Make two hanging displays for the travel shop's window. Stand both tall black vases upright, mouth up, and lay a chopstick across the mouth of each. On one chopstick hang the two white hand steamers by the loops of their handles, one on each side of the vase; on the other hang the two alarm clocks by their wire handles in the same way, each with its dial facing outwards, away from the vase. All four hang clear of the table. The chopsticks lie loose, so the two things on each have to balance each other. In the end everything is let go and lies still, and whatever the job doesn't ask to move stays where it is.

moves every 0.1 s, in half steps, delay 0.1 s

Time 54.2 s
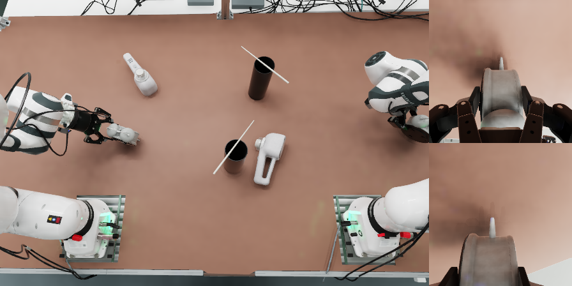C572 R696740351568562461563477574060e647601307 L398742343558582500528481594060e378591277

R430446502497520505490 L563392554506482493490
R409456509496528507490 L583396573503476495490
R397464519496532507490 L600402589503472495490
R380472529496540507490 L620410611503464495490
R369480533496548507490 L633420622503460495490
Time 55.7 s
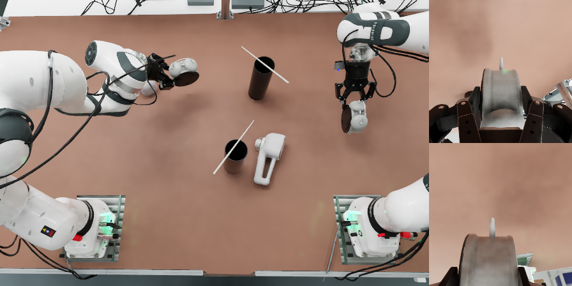C572 R629729361504565424599485493060e640612320 L462720396549581533462485591060e400598291

R333494547496566507490 L646490613502458492490
R334494549496566507490 L637492607503462495490
R333498553498564508490 L635500598505464495490
R335500555498562508490 L638506592505464495490
R351500555498554508490 L645510575507466496490
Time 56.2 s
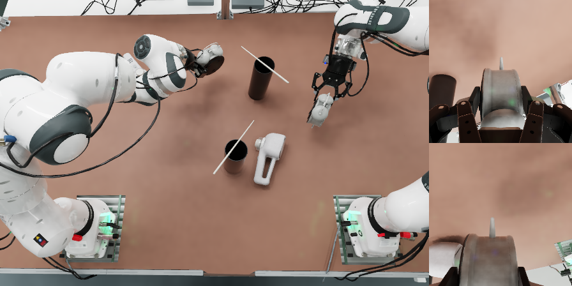C572 R598728368469563429587488451060e639614322 L491726412540582542439490579060e421613301

R366500553499548506490 L650514562507468496490
R396502549499534504490 L628502534507478496490
R418502550499524504490 L604486514507486496490
R445500542499516504490 L561470510507492496490
R460500538501512504490 L529456515505494495490
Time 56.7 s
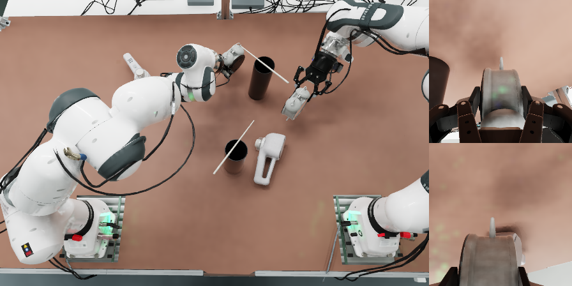C572 R582728373457562435577488438060e637615323 L511734414534581548429488570060e439628298

R469500534501510506490 L508450520505496495490
R472498530501510506490 L499448522503496495490
R473498528501510506490 L500452518
R473498528501510506490 L505454515
R480498524499508504490 L506458510
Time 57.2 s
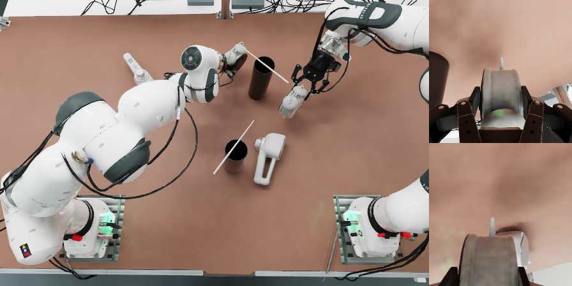C572 R580728375455562436576489436060e636616324 L513733416533580550428488568060e441630297

R486500515 L503470503
R492500508 L499482496
L497494493
L496502493
R501498496 L494506492
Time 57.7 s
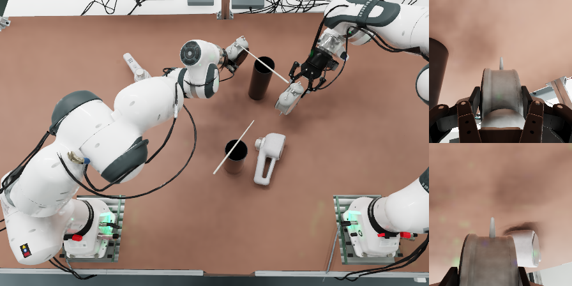C572 R578728378452561437574490434060e636618325 L514728417535579550427489568060e440629297

R503496497 L495506495
R503498497 L497504495
R503498497
R503498497 L501498496
R503498497 L503496497
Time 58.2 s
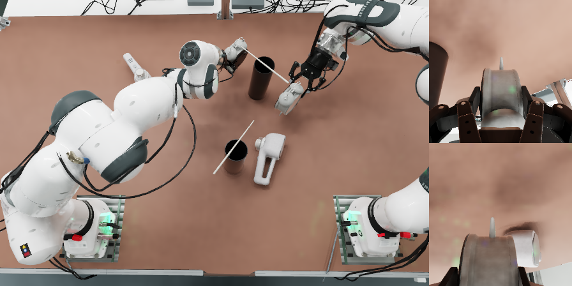C572 R578728378452561437574490434060e636618325 L513729417534580550427489568060e440628297

R503498497
R503498497
R503498497
R503498497
R503498497
R500496500498502501490
R498496501493504504490 L500500500500498502490
R492496508493504504490 L506500493
